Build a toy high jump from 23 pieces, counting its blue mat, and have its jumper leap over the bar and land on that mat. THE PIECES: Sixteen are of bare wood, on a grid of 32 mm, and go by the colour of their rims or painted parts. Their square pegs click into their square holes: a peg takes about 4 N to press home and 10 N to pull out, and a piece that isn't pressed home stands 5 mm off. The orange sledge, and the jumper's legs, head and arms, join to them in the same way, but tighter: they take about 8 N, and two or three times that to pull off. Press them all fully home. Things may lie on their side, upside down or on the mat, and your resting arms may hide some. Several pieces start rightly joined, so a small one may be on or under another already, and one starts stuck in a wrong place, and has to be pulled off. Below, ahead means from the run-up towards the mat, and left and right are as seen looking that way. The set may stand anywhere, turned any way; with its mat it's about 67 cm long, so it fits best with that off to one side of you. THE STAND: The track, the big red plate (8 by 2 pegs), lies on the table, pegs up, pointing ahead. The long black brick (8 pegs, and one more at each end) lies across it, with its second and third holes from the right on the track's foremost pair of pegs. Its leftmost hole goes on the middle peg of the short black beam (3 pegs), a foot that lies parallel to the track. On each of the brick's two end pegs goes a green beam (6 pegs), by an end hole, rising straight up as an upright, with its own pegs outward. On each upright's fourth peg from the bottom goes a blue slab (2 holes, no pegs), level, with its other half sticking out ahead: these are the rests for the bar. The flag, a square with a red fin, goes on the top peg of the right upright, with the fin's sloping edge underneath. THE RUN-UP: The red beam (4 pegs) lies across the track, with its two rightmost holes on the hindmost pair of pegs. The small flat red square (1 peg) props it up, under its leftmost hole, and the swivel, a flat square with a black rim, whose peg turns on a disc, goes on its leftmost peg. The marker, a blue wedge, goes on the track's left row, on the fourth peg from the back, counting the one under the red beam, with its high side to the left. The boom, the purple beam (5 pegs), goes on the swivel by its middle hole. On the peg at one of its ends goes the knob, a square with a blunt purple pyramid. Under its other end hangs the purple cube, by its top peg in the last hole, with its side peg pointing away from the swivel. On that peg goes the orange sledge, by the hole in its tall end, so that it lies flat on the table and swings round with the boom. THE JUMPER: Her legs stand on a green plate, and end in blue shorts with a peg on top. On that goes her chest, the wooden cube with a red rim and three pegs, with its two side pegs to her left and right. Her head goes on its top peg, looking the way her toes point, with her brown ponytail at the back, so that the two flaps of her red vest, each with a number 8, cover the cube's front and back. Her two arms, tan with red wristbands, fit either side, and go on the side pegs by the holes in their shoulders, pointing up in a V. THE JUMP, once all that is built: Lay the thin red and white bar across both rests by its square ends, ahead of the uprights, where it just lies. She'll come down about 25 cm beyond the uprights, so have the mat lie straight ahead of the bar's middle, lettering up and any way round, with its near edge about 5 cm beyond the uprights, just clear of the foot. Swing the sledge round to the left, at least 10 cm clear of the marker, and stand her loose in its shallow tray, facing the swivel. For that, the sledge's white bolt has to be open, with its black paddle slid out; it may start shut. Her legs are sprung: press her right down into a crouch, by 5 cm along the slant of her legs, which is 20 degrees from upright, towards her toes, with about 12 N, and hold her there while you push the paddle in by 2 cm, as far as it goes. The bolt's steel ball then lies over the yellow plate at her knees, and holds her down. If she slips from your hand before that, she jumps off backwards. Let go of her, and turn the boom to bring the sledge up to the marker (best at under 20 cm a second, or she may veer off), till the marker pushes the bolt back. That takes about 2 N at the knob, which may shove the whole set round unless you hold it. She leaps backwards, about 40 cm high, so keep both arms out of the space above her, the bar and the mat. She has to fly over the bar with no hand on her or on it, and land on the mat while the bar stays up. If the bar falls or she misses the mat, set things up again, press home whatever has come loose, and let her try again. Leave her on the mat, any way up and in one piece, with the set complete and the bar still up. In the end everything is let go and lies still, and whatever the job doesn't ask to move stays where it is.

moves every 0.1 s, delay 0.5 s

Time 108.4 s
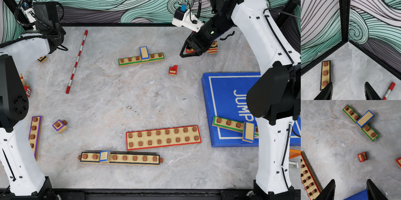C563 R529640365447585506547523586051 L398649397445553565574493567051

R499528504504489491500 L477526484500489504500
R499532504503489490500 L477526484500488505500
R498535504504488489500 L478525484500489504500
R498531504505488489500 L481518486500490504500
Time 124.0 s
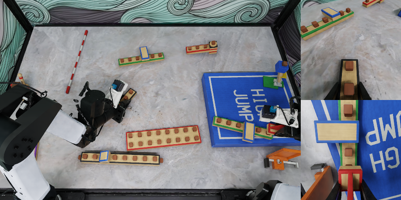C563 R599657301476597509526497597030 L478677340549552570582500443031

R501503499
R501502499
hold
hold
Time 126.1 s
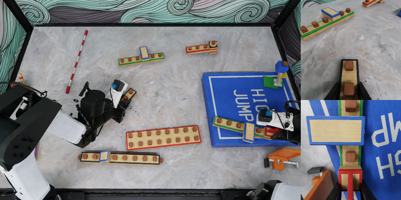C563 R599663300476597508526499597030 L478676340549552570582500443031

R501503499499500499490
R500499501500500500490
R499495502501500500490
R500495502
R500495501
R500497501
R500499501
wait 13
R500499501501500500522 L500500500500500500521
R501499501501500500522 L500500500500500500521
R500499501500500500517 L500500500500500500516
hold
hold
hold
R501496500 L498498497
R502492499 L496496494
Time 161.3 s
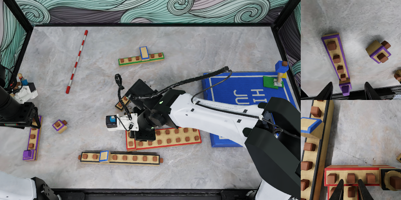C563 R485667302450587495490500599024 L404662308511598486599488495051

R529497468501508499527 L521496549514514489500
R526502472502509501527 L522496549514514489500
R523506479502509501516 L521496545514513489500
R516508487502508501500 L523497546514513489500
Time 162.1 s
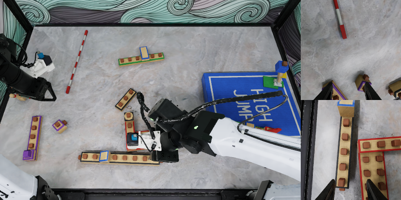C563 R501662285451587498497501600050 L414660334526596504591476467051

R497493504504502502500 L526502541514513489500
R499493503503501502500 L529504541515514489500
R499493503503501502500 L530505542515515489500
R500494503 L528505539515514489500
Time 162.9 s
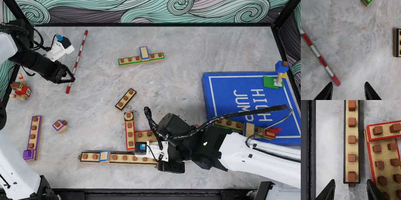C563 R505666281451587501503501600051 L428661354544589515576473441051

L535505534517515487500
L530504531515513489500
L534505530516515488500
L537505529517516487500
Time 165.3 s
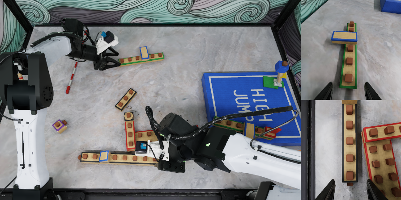C563 R505665282450586503504498600051 L469672382582555517522497403051

L502501502
L501499502
L500498502
hold
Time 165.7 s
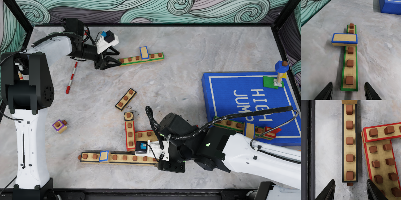C563 R505665282450586503504498600051 L470671383583553517521498402051

hold
hold
hold
hold
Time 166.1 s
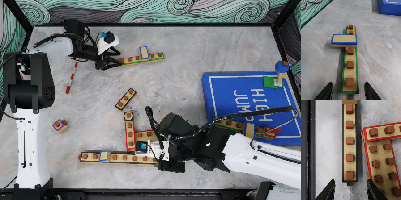C563 R505665282450586503504498600051 L470672383584551516520499402051

hold
R496506500 L506505500
R492512500 L513508501
R489517501 L517511502
R489520502 L519513501
R490516504 L514512501
R490513505 L509510503
R490511506 L506509504498497501500
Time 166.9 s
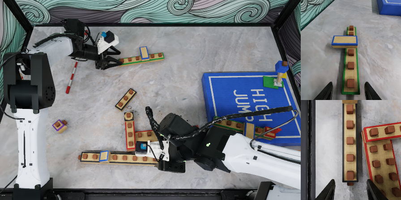C563 R505665281450586503504499600051 L471672383585551517519501402051

R491512505 L505509504498497501500
R493511504 L505508503498498501500
R494511504 L506507503499498502500
R494511505 L506506504499498502500
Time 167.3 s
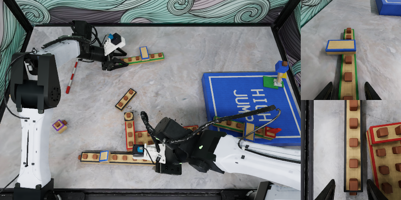C563 R503670280450587502503500600051 L477674383585550515517501401051

R495511505 L505504504499498502500
R496509504 L503504504499498502500
R497507504 L501503504499497502500
R498506504 L500503504499497502500
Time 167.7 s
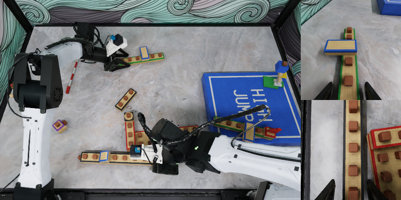C563 R501672281449586502503500600051 L478676384586549515518500402051

R499506504 L499503503499497502500
R500507504 L499503502499498503500
R500506503 L499503501499498502500
R500503502 L500502500
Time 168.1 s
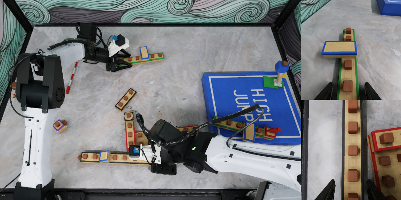C563 R500673281449586502503500600051 L480677384586549515517500401051

hold
hold
hold
hold
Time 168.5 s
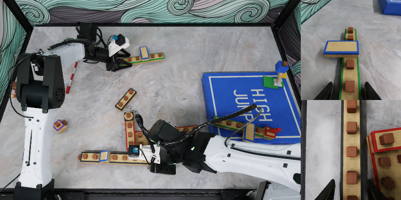C563 R500674281449586503504499600051 L480677385585550516519500402051

hold
hold
R500500500500500500467 L500500499500500500466
R500500500500500500467 L499500499500500501466
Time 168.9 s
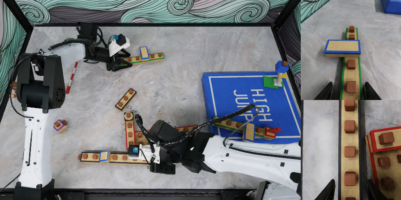C563 R500675282450586503504498600051 L480677385585551517520500402051

R500500500500500500481 L499500500500500501482
R500500500500500500487 L499500500500500501487
R500500500500500500487 L499500500500500501487
R500500500500500500487 L499500500500500501487
hold
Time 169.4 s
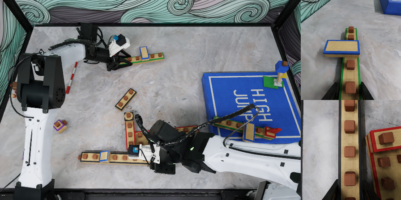C563 R500675282450586503504498600034 L480677385585550516519499402034

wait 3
L499496501
L499493501
L499484500
L499475500
L505468497500502500490
L511463494501504499490
L524463488503507498490
L535464481504511497490
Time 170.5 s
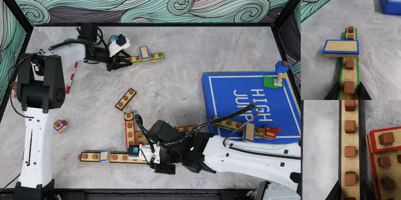C563 R500675282450586503504498600031 L480677385585550516519499402031

L542467477506513495490
L543471474505514494490
L530475482505511494490
L526479482504510494490
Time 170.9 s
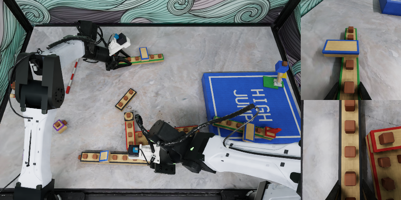C563 R500675282450586503504498600031 L480675382583554513519495402031

L525481482504510493490
L521480486504508493490
L518484489504507492490
L517487491504506492490
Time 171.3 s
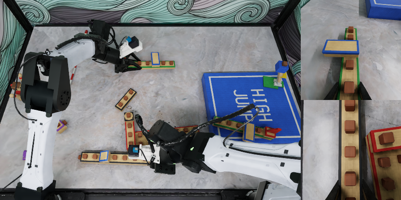C563 R500675282450586503504498600031 L492673375583556504507496400031

L515487494504505492490
L512491496504504492490
L511494496503504493490
L509497497502503493490
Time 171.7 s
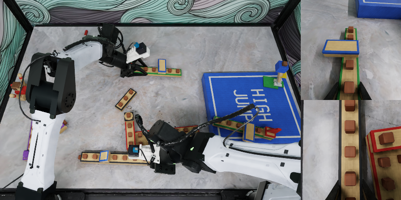C563 R500675282450586503504498600031 L497674369583556497500495400031

L509498497501503494490
L508501497501503494490
L508503497501503494490
L507505498500502494490
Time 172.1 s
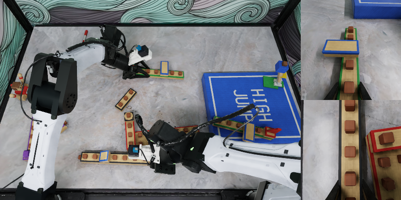C563 R500675282450586503504498600031 L499675368583555496497497400031

L506505498500502494490
L506506498499502495490
L506506498499502495490
L506506498499502495490
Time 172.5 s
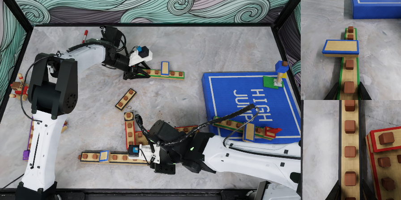C563 R500675282450586503504498600031 L500676368584554496496499400031

L506506498499502495490
L506506498499502495490
L506506498499502495490
L506506498499502495490
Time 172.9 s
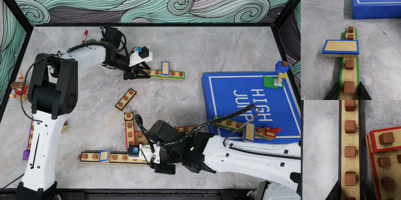C563 R500675282450586503504498600031 L500676368584554497496500400031

L505505498499502496490
L503503498499501497490
L502501498
hold
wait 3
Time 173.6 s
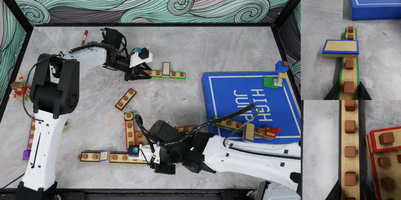C563 R500675282450586503504498600031 L501677367586551495495500400031

hold
hold
R500496500 L499500500499499500521
R500493500 L498500500499499501521
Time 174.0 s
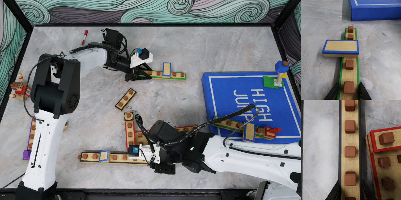C563 R500675282450586503504498600031 L502677367586550495494500400031

R500483500 L495498500499499501517
R500474501 L491496501
R498462503 L483491501
R494452506500501501490 L476486501
R488443511501502503490 L468477502499498503500
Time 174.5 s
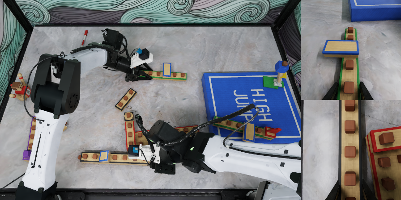C563 R500675282450586503504498600031 L502677367587549495494500400043

R486438514502503504490 L461468505500495505500
R485442518501504504490 L458455506499491508500
R486448521501506503490 L459443505498487511500
R484459527500508503490 L462438503498485512500
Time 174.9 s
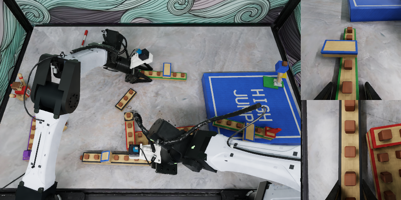C563 R501671281453588502504500600031 L501677366587549494494498400051

R482470530500509502490 L464441500497483512500
R484481527499509501490 L469454499496485511500
R484485530500509501490 L467461497494483511500
R481483533500510502490 L465463495493482511500
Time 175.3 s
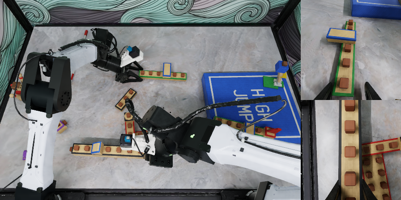C563 R496657285452588504506499600031 L491674366585553495500491400051

R480481533501509504490 L468465494495483510500
R479481536502510504490 L466459494496482510500
R479482537502510504490 L465458492497481510500
R480483534502509504490 L468463492497483509500
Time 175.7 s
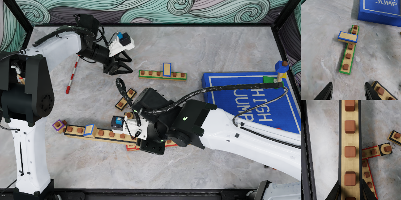C563 R492651292453588508514499599031 L482659365579562504514489402051

R481484537502510505490 L465463489497482509500
R482485539502511504490 L464463487497481509500
R483485536502509504490 L467468486497482508500
R483486539503510505490 L466466484497481509500
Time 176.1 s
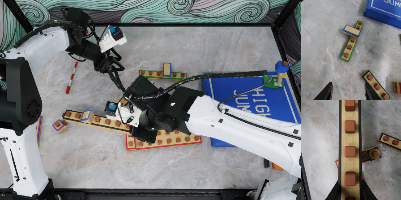C563 R487650301455589511523500597031 L474653363571569510530483406051

R485487540502511504490 L464466482498480509500
R486487537502510504490 L468470483498482508500
R485489540503510504490 L466469480498480508500
R487490541503511504490 L465469479498479508500
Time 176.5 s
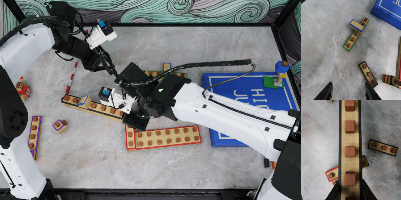C563 R482649310457589515532500595031 L466645359563576516545481413051

R488490537503509504490 L468474480498481508500
R490495537503510505490 L466473478499480508500
R491499536503509504490 L465473475499479508500
R491499532503508505490 L468477476499481507500
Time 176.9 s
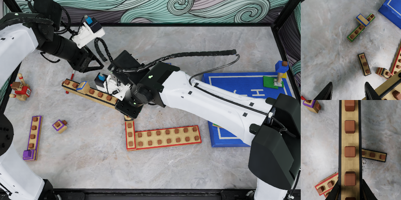C563 R478650320458589519541500591031 L458638353554581522560481422051

R490504531503507505490 L467475474500479507500
R491509529504506506490 L466476472500478508500
R489505527505505506490 L470480474500480507500
R488506525506504507490 L468479472501479507500
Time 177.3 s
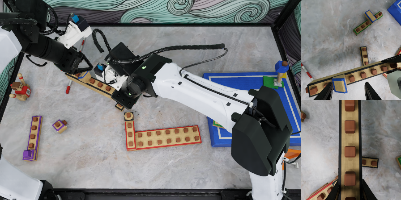C563 R476653329460589523549499587031 L450632346545585527574483435051

R489507523506504506490 L467480470501478508500
R491504520505503506490 L470483473501480507500
R493503517504503505490 L470482471502479507500
R495501514504502505490 L471484470502479507500
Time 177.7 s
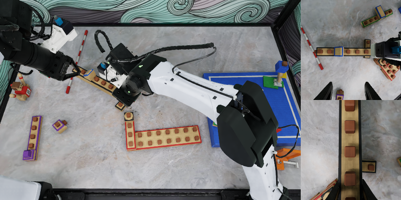C563 R476660334463590523554500584031 L442628338534589532585485449051

R496498513504502505490 L472486471501480507500
R495496512504501505490 L474486474502481506500
R495493513504501505490 L477488478502483506500
R495491513504501505490 L479491480502485505500
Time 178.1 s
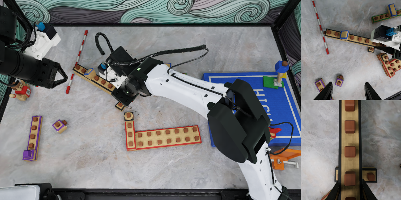C563 R474665337462589525556500583031 L435624330523590536593490465051

R496492512504501504490 L481490483502487505500
R496492512503501504490 L483490487503489505500
R496492511503501504490 L485490490503491504500
R497493510503501503490 L486491490503492504500
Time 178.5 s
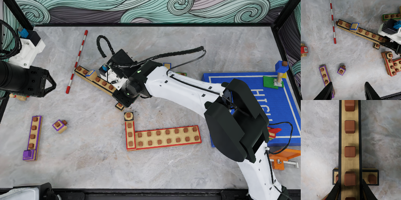C563 R474667337462589525556500583031 L429621321513592538598494481051

R496494508503501503490 L486491490503492504500
R496495504 L487491489504492504500
R497496502 L488490490504492504500
R498497500 L489490493504493504500
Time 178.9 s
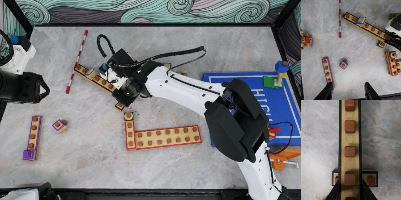C563 R474667338461588526556500583031 L426621317508592538599495490051

R499498500 L490491496504495504500
L491492498504496503500
R499498499 L491492498504497503500
R499498499 L492491499504497503500
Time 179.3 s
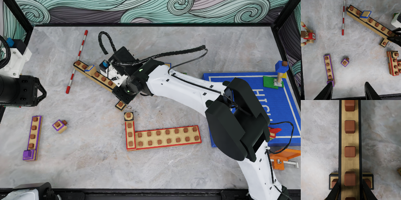C563 R474666340459587529557500582031 L425621314505592538600496494051

L492490499504497503500
L494491499504497503500
L495493500503498502500
L497495501
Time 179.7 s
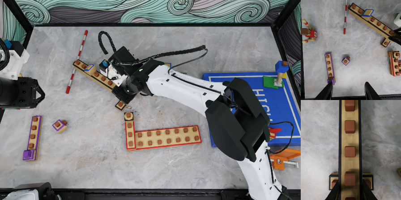C563 R473666340459586529557500582031 L424621313504592538600497497051

L498497502
L500497502
L500497502
L500498502
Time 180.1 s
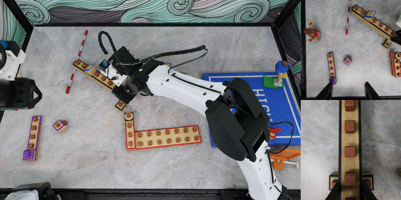C563 R473666340459586529558500582031 L423619312501592540600499499051

L500499502
hold
hold
hold
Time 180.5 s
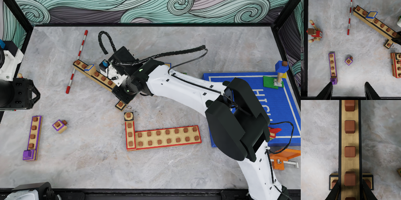C563 R473666340459586529558500582031 L422619312500591541600500500051

R501502501
R501505501
R500505501
R500506500
R500508500
R500509500
R501510500
R501510499
R502511499
R502511498
R502511498
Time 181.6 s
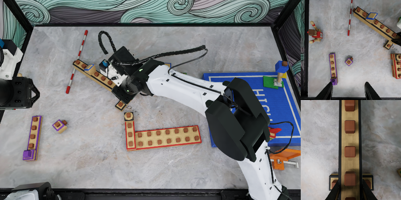C563 R473666341459586529558500582031 L422618313500591541600500500051

R502511498
R503509499
R502507499
R501505499
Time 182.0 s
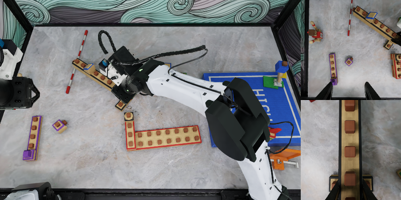C563 R473666341458586530558500582031 L422618313500591541600500500051

R500503500
hold
hold
hold
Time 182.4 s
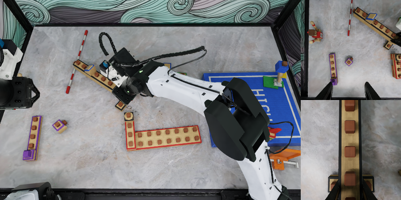C563 R473667341458586530558500582031 L422618313500591541600500500051

hold
hold
hold
R501501500
